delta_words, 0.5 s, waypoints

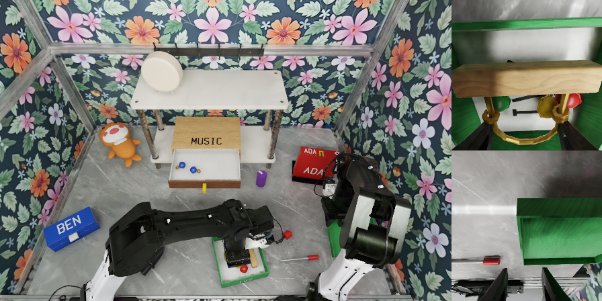R 360 802 369, 1 97 -24, 100 0 2, 37. L 35 839 281, 2 100 -2, 19 -2 -98, 68. Camera 883, 1 76 65, 100 -1 0

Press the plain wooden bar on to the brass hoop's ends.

R right 0 open 1 L left 1 down 14 away 8 ccw 1 close 11
